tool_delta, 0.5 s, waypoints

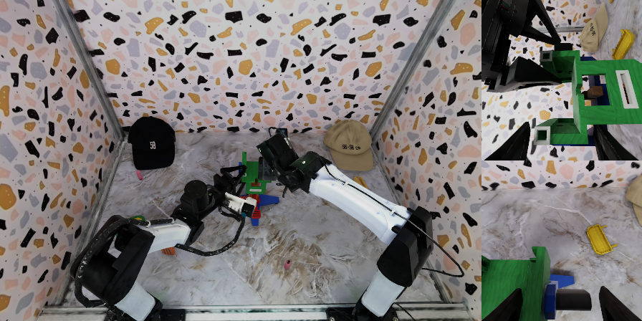R 128 635 525, 1 70 71, 100 -1 -1, 75. L 22 649 497, 72 -1 69, 1 100 1, 65. Camera 867, 2 76 65, 100 -3 0

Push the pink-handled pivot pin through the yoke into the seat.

R478497437499498499501 L491502461490504487501
